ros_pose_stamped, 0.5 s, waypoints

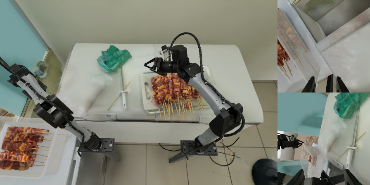R 359 2 316, 33 84 -43, 22 -51 -83, 59. L 240 637 190, 6 31 -95, 83 -55 -13, 32. Camera -151 34 973, 47 3 -88, 3 -100 -2
right_pose: {position: {x: 0.3595, y: 0.0015, z: 0.3161}, orientation: {x: -0.845, y: -0.015, z: -0.201, w: 0.495}}
right_gripper: {position: 0.0594}
left_pose: {position: {x: 0.2395, y: 0.6368, z: 0.1896}, orientation: {x: -0.875, y: -0.458, z: -0.098, w: 0.123}}
left_gripper: {position: 0.0322}

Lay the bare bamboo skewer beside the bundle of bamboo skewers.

right_pose: {position: {x: 0.3373, y: -0.1851, z: 0.3093}, orientation: {x: -0.935, y: -0.020, z: -0.280, w: 0.215}}
left_pose: {position: {x: 0.3040, y: 0.5057, z: 0.1814}, orientation: {x: -0.972, y: -0.199, z: -0.122, w: 0.022}}
left_gripper: {position: 0.0317}
